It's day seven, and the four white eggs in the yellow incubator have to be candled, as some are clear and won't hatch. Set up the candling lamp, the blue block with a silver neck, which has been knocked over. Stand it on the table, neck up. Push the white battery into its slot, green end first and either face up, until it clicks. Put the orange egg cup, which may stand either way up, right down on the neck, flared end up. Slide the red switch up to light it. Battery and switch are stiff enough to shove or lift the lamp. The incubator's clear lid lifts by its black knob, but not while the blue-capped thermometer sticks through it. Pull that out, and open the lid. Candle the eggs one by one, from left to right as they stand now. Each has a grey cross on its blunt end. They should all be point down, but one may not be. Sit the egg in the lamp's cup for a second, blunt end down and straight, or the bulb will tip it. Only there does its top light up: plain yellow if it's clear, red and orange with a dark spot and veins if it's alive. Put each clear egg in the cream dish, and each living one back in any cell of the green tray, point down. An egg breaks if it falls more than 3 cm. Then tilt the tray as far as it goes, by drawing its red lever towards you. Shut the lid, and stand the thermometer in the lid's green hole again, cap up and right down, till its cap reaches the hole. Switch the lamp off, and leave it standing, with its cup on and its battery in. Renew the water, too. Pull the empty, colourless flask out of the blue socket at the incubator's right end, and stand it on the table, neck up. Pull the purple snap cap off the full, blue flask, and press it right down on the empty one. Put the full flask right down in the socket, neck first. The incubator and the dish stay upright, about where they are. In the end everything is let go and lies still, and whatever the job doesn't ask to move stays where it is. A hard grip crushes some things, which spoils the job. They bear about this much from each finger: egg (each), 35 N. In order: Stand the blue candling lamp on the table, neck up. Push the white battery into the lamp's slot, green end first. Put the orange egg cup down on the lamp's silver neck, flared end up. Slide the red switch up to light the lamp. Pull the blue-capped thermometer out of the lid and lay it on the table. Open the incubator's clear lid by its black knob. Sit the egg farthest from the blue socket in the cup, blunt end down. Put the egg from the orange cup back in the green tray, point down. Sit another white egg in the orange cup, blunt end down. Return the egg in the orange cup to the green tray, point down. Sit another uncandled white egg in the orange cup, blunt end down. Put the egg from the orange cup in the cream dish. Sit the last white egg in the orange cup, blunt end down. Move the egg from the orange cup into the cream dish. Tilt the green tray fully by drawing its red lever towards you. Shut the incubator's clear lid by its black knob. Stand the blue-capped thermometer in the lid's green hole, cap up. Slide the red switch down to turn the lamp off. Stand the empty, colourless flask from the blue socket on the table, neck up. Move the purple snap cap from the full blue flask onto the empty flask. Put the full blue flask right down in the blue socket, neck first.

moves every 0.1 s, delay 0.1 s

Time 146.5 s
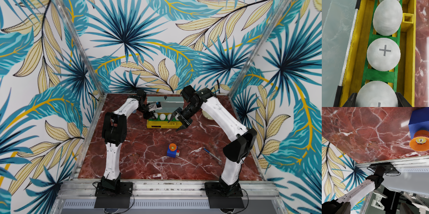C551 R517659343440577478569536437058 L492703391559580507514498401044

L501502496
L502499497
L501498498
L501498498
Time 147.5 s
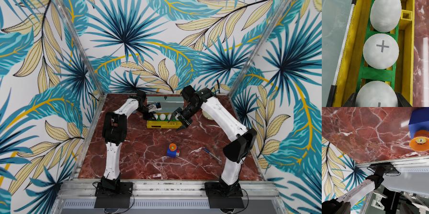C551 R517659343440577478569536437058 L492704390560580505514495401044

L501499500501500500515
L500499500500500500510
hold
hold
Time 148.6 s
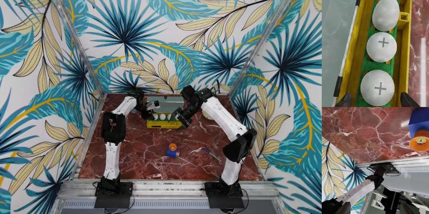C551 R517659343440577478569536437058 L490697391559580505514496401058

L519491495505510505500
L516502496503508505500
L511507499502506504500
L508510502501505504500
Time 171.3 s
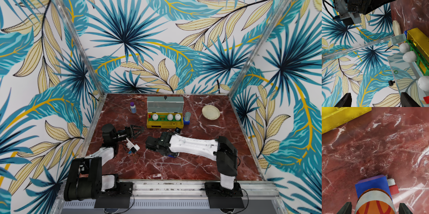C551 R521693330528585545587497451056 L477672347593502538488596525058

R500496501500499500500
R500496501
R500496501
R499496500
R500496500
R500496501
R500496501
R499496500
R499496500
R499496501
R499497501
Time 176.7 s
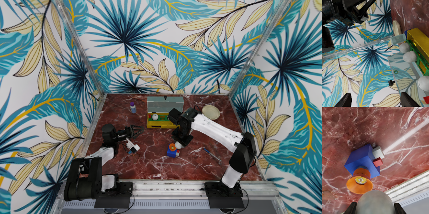C551 R528684328488598486575500433044 L477672347593502538488596525058

R483495492486502522500 L526503485499509498500
R483494493487502520500 L536505478498513497500
R485495494491501516500 L527506483498509498500
R485494495491501516500 L526507483497508497500
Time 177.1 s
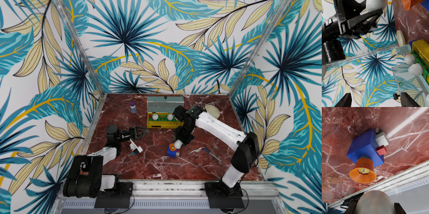C551 R526682327473593477571503430044 L486673342597500525493596525058

R486494496491501517500 L528506482498509497500
R486492497490502519500 L535508478497511497500
R487491498490503520500 L537507476498512497500
R485489498490502521500 L537506477498511496500
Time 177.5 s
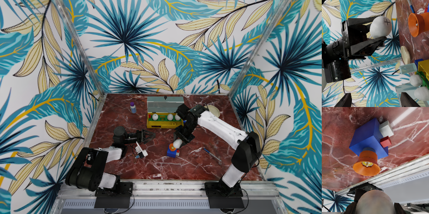C551 R525681327461588471568506427044 L497674336599498512499597524058

R485488498490502522500 L535506478498510496500
R484485499490502525500 L530503484499507497500
R484483499489503527500 L524499489501505497500
R485485499492502523500 L518496497501502498500
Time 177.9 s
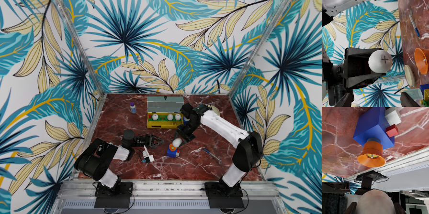C551 R524679328447577466563510423044 L508676328600496500504598521058

R486488498495500517500 L515498501
R487490497497499513500 L517499502
R490493497498499510500 L520501502
R491494497498499508500 L520504502
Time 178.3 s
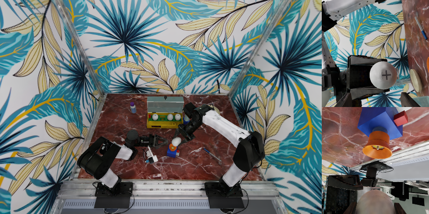C551 R522677328440572465561513422044 L513674327600494498507597523058

R492495497498499508500 L517506504498497501500
R493495498498499506500 L513507504498497501500
R495497499499499505500 L511506504499497501500
R497498499499499503500 L510505503
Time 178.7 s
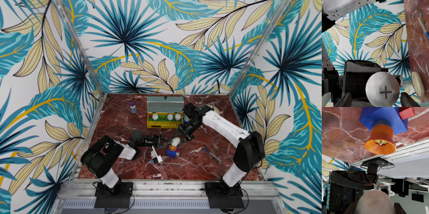C551 R521676328436568463561515422044 L518674328600494499507597522058

L510504503
L511505503
L509506503
L506507502
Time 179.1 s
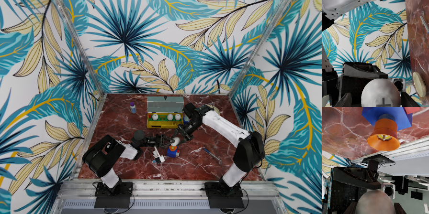C551 R520676327435566463561516422044 L521673328600493499507597522058

L503507502
L502507502
L502507501
L502506501
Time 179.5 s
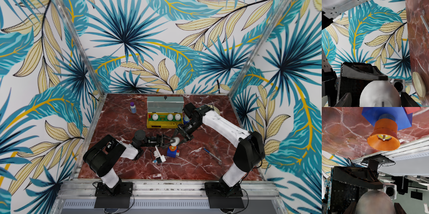C551 R520676327435566463561516422044 L521674328600493500506597522058

L502505501
L501503501
hold
hold
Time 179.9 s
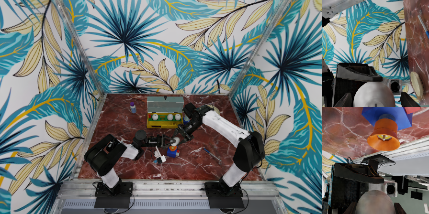C551 R520676327435566463561516422044 L522675328600495501505597522058

hold
hold
L500499499500500500495
L500499499500500500495
L500499499500500500494
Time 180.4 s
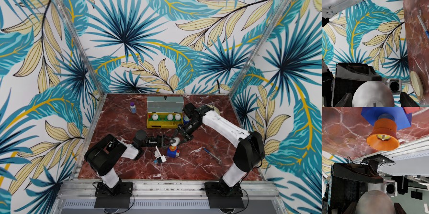C551 R520676327435566463561516422044 L522675328600495501505597522054

L499499500500500500494
L499499500500500500494
L499499500500500500494
L499499500500500500494
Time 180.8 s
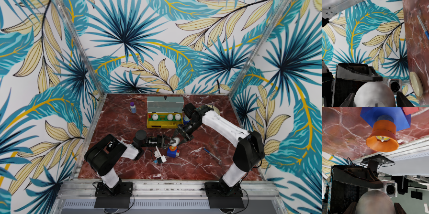C551 R520676327436567462561515422044 L522675328600495501505597522046

L499499500500500500494
R500498500 L499499500500500500494
R499498500 L499499499500500500495
R500498500 L499499499500500500495
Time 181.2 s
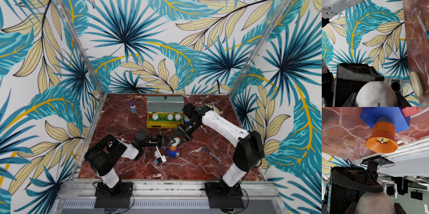C551 R520677327436567463561515422044 L522675328600495501505597522044

R500498500 L500499499500500500507
R500498500
R500498500
hold
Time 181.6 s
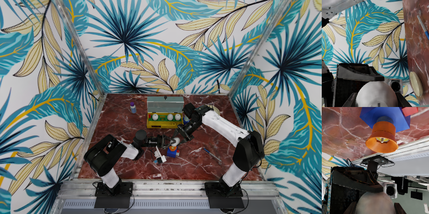C551 R520677327436567462561515422044 L522675328600495501505597522044

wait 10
R500499500500501500515
R500499500500501500515
R500499500501500500510
hold
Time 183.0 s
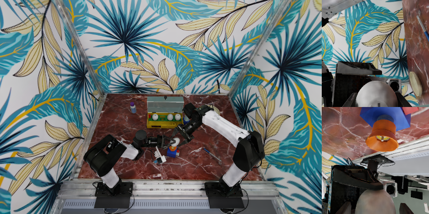C551 R520676327435566463561516422058 L522675328600495501504598521044

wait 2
R506495505501501500500
R513488508
R518482512 L496503512493497502500
R520478512502501501500 L493507524487494505500
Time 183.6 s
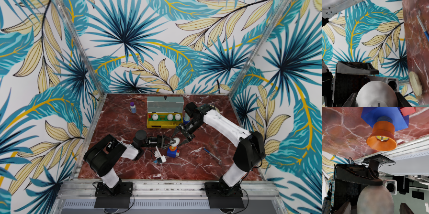C551 R523673330434566465559517421058 L522676328600495501504598521044

R520480509 L491511532480492508500
R521483506499500500500 L490511538477491510500
R514490502 L491512537475491510500
R508497499498498499500 L492515535473491511500
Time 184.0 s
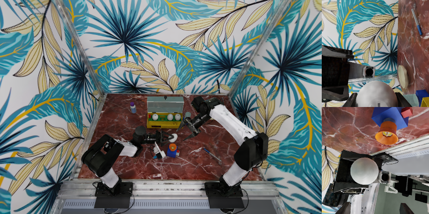C551 R529666334432567469557520420058 L519677338599503510496600505044

R502503497497498499500 L492517533472491511500
R500503499498498499500 L491517532472490512500
R499504500 L490515532472490512500
R499504501 L490514531472490511500
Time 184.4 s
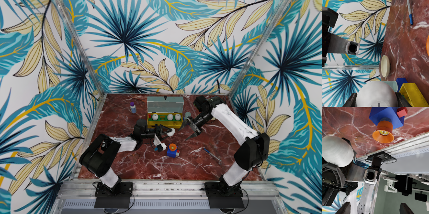C551 R530665333433566468557519420058 L517681349597517518486597481044

R499504501 L489513530472490511500
R499504501 L489515528471490511500
R499502501 L490516526470490511500
L490519526469490512500
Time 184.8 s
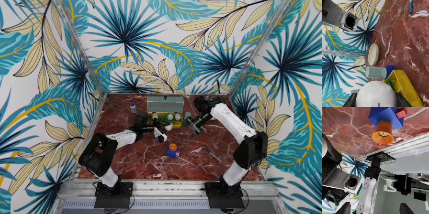C551 R530666333433566466558518421058 L514681359592530524481590460044

L490522524468490512500
L489523523468489512500
L488521521468489512500
L488519520468489511500
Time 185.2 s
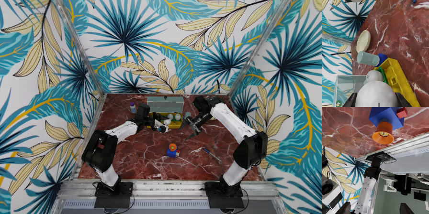C551 R530666334433566466558518421058 L512682368586545525478575438044

L488517520468489511500
L488517518468489511500
L488516516468489511500
L488515514467489510500
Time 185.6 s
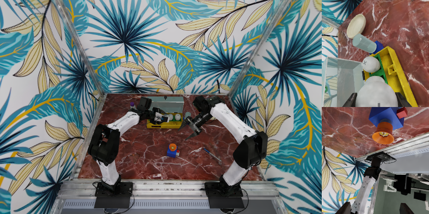C551 R530666334433566466558518421058 L511683377578558522480557420044

L488515512467489510500
L488514511467489510500
L488513509466489510500
L488512508466489510500
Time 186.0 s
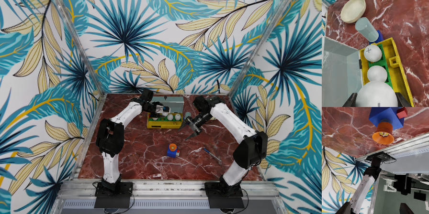C551 R530666334433566466558518421058 L509682385571569516485536408044

L487512506466488510500
L487513503465488510500
L488524499467489509500
L489534496470491509500
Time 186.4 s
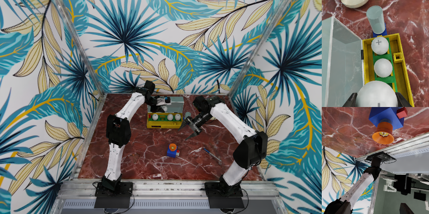C551 R530666334433566466558518421058 L508680392564576508494516401044

L491543489475494508500
L495545488482497506500
L497541488487498504500
L499536492491499502500
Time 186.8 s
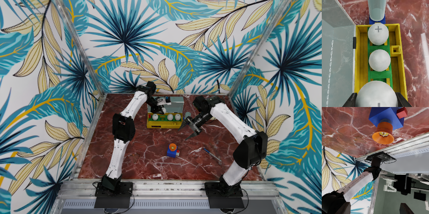C551 R530666334433566466558518421058 L506692391558582498498499400044

L500526496494499501500
L501520498496500499500
L502519498496500499500
L501519496495500499500
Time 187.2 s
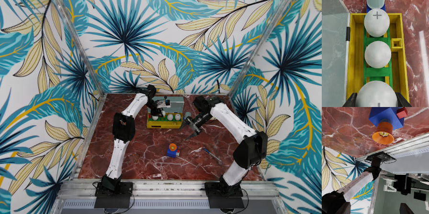C551 R530666334433566466558518421058 L505697391556583498499498400044

L501516496495500499500
L501516496495500499500
L501517495495500499500
L501519494495500499500
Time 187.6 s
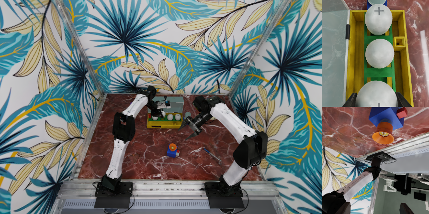C551 R530666334433566466558518421058 L506699392556583499499499400044

L500519494494500499500
L500513495495500499500
L501509496496500498500
L501509495495500498500
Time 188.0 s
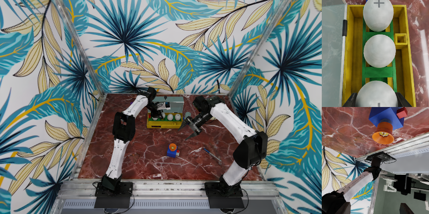C551 R530666334433566466558518421058 L505702391556583498499498400044

L501509495495500498500
L502507496496501498500
L502507496496501498500
L502507496496501499500
L502506496496501499500
L502506496497501499500
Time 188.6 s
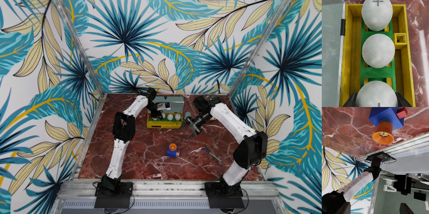C551 R530666334433566466558518421058 L506703390556583496499496400044

L501503498
hold
L501498499
L501498500
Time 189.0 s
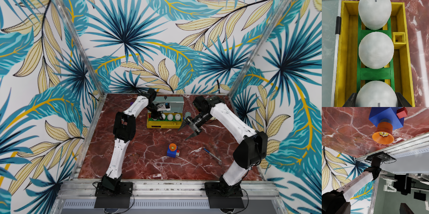C551 R530666334433566466558518421058 L506704390557582495499494400044

L501498500
L500498501
hold
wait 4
R499499505506494500500 L500500500500500500515
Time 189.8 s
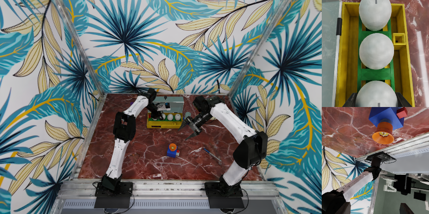C551 R530666334433566466558518421058 L506704390557582495499494400044

R498498510512489500500 L500500500500500500515
R498498515517484501500 L491490501500499500510
R499499516519482501500 L481481502
R501501516520481501500 L472472500500498499500
